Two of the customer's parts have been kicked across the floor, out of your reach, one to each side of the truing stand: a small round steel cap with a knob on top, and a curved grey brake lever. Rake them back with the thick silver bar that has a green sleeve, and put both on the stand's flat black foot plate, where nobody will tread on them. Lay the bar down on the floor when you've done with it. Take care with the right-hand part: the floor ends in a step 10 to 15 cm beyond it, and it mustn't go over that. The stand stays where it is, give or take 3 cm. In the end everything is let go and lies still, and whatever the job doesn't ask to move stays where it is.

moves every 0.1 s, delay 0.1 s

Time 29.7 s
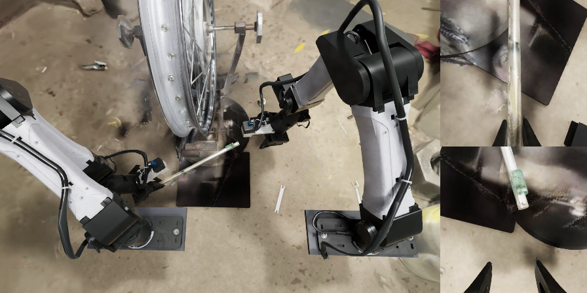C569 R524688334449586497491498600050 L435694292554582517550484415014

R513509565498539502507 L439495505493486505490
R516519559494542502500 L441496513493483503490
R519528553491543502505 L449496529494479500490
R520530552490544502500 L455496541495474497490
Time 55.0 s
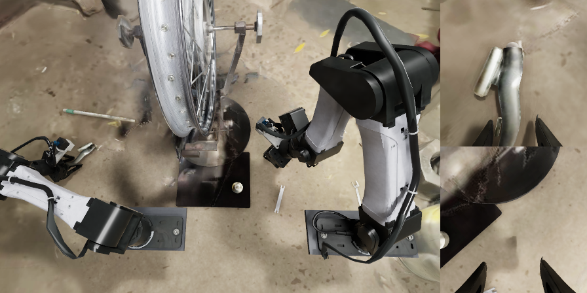C569 R532689317468590530569500572057 L355710319540582541573499432042

L501503503
L501503503
L501503503
L501503503
L501502502
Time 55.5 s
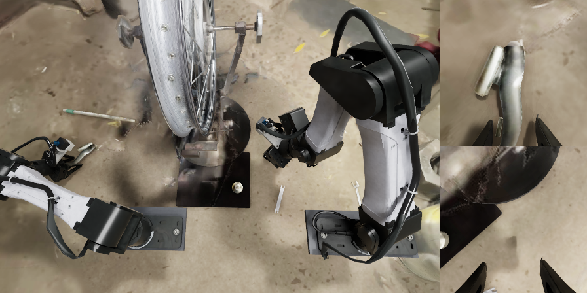C569 R532689317468590530569500572057 L355711319539582541574499432042

L501501501
hold
L502501501
L502501501
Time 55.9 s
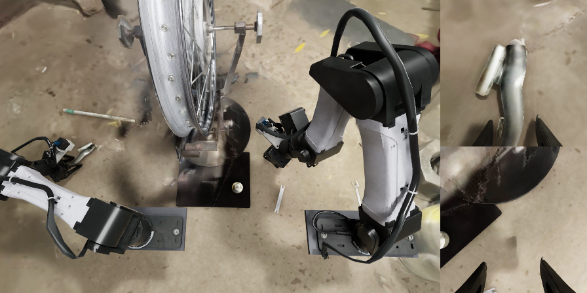C569 R532689317468590530569500572057 L355711320539582542574499433042

L502500501
L502500501
L502500500
hold
hold
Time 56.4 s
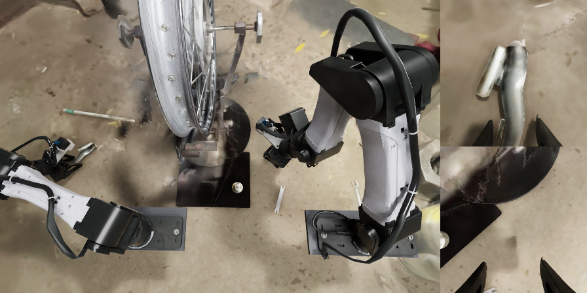C569 R532689317468590530569500572057 L355711320539582541574499433042

hold
L501500499500500500460
L501500499500500500460
L501500499500500499480
L502500499500500499481
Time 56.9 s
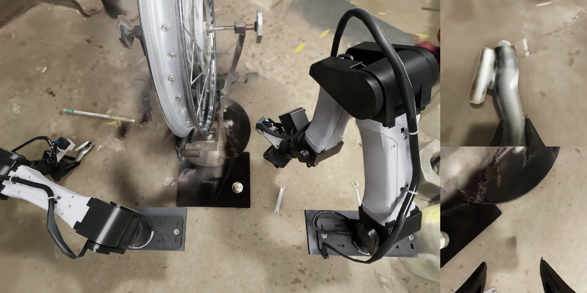C569 R532689317468590530569500572057 L355711320538582542574500433019

L500499499500500499481
L500500500500500500481
L500494500
L499488500
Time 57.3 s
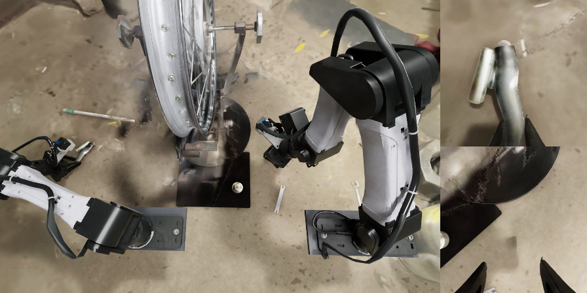C569 R532689317468590530569500572057 L356711320539582541574498433019

L507476500
L511463500500501501490
L522456501500504502490
L525452506502505505490
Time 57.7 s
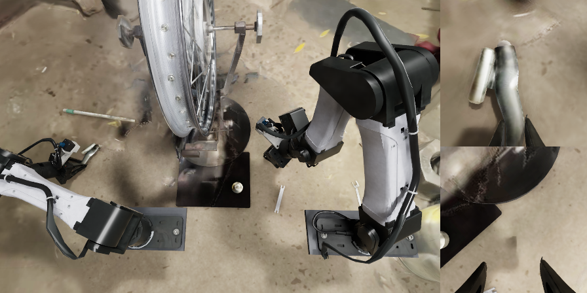C569 R532689317468590530569500572057 L366706316544581538573493432019

L540459508502508505490
L555469506501510503490
L565480504501511501490
L569486502500512500490
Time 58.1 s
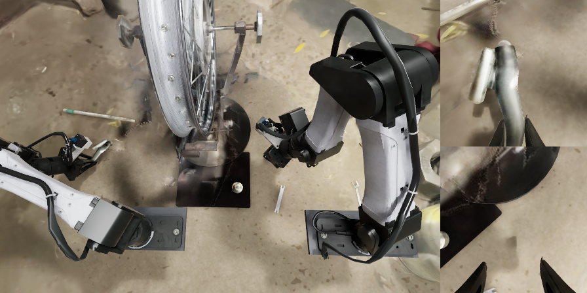C569 R532689317468590530569500572057 L384700316547581534566494425019

L567489500501513501490
L565490499502514501490
L564492495502515501490
L565493492503516502490
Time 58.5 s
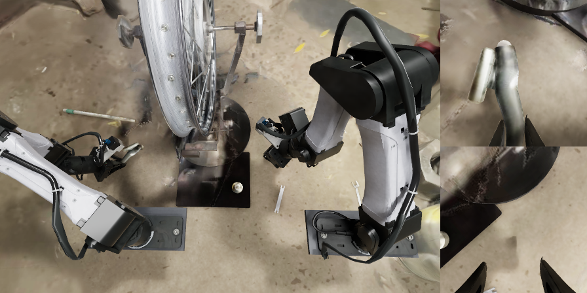C569 R532689317468590530569500572057 L411701312554581525554491416019

L565493487504517502490
L565492483504517502490
L564491480504517502490
L564490478504517502490
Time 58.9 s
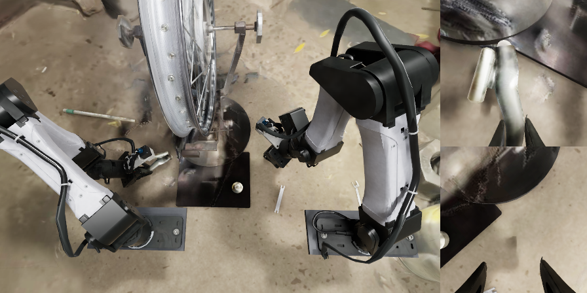C569 R532689317468590530569500572057 L435701304556581515536493407019

L563488476505517502490
L564488473503515501490
L558490474502512500490
L553493476500509498490
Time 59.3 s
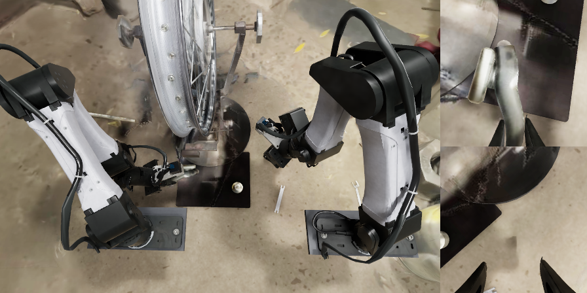C569 R532689317468590530569500572057 L455700295554584509513502401019

L543500476497505497490
L536504475495502496490
L522509482495499497490
L513511488495497497490
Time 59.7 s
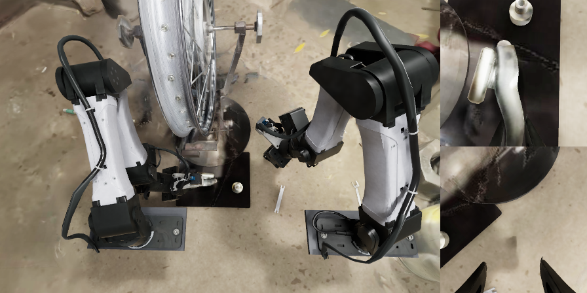C569 R532689317468590530569500572057 L467703288555584504504502400019

L507511494496496497490
L504512501499497497490
L503511506
L503509506
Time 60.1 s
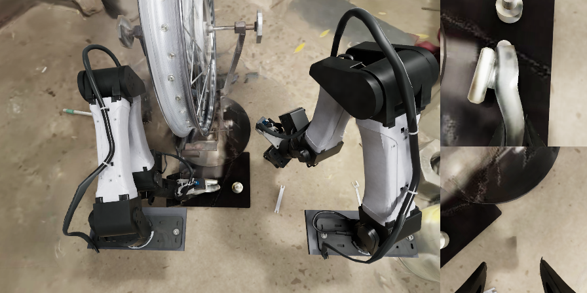C569 R532689317468590530569500572057 L468707286555583502506499400019

L503505506
L502502506
L502500506
L502500507
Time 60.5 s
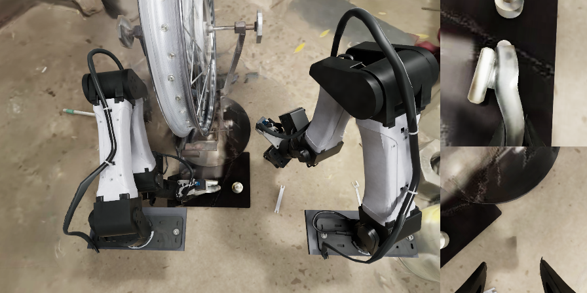C569 R532689317468590530569500572057 L468709286556583503507499400019

L502499506
L502499506
L501499506
L501499505
L501499504
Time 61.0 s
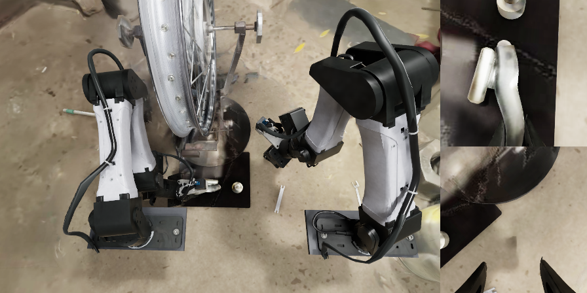C569 R532689317468590530569500572057 L468709287556583503507499400019

L501499502
L501499502
hold
hold
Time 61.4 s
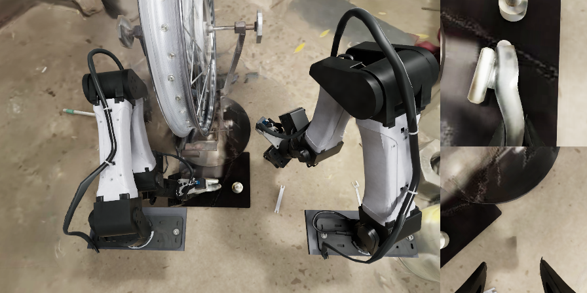C569 R532689317468590530569500572057 L468709287557582504507500400019

hold
L500500501500500501522
L500500501500500501522
L499500500500500501517
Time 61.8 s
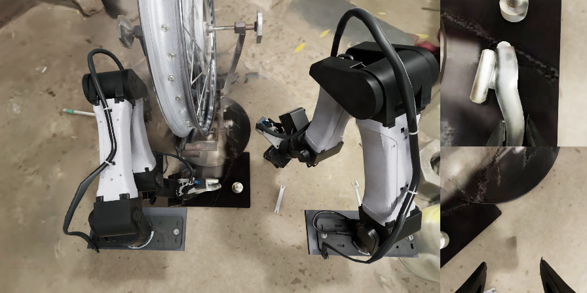C569 R532689317468590530569500572057 L469708288557582504507500400040

hold
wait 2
L497497500
L495493499
L487483501
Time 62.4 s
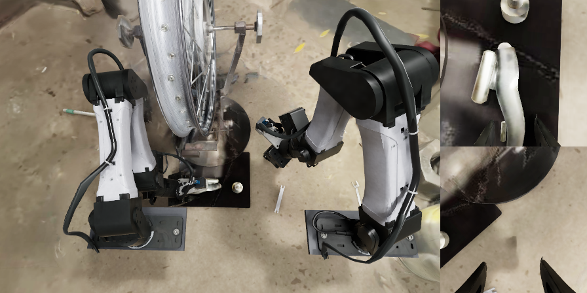C569 R532689317468590530569500572057 L468707288557582504507499400040

L481475500500500501500
L470472508501498500500
L464474514502497500500
L456478523504494501500
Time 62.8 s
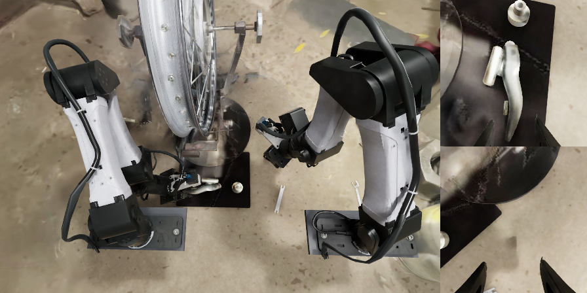C569 R532689317468590530569500572057 L462699288560580501515491402040

L450482532507491503500
L446481530506485504500
L446479525505480504500
L447476519504477505500
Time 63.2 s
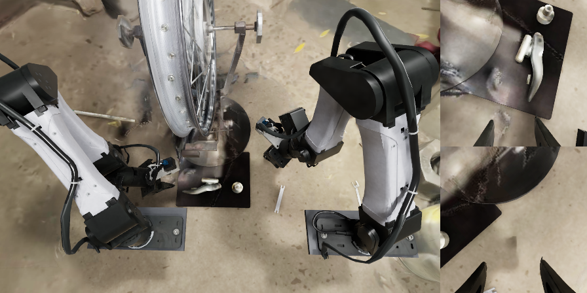C569 R532689317468590530569500572057 L444690298557580518536495407040

L449474515503475505500
L457475510501477504500
L465478505500479503500
L478485501499485501500
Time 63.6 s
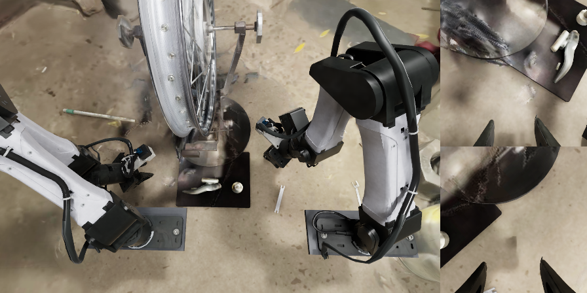C569 R532689317468590530569500572057 L431683303547582533556501417040

L486490498498489500500
L495495496498493499500
L497497496498495499500
L499498496498497499500
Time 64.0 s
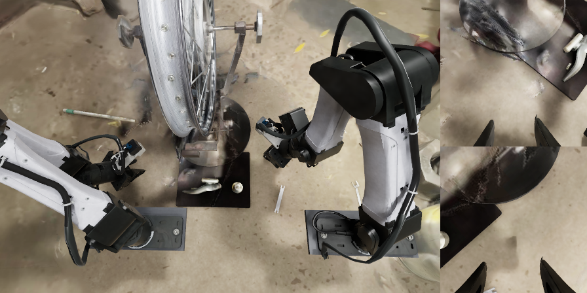C569 R532689317468590530569500572057 L428681304544582536562501422040

L499498496
L499498496
L499499497
L500499497
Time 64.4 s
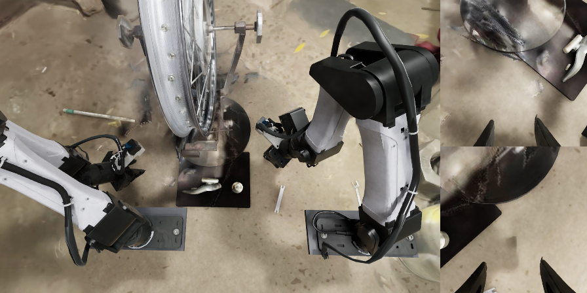C569 R532689317468590530569500572057 L427680304544582536563501422040

L501500497
L500500498
hold
hold
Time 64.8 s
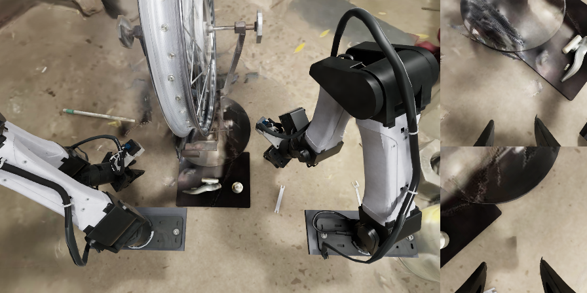C569 R532689317468590530569500572057 L427680303544582536564500423040

hold
hold
hold
hold
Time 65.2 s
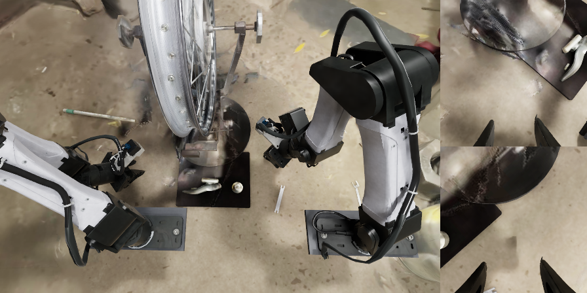C569 R532689317468590530569500572057 L427680303544582536563500423040

hold
hold
hold
hold
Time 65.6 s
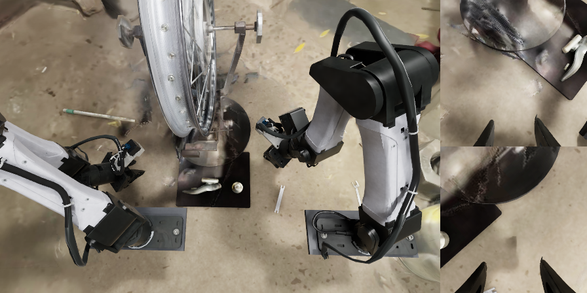C569 R532689317468590530569500572057 L427680303544582536563500423040

hold
hold
hold
hold
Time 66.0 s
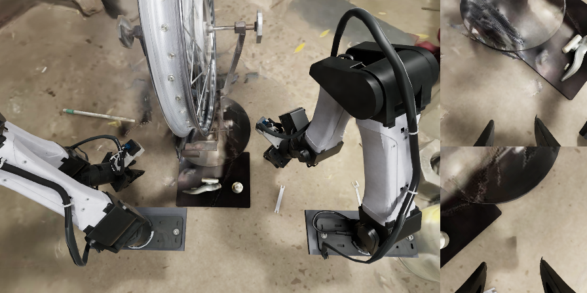C569 R532689317468590530569500572057 L427680303544582536563500423040

done
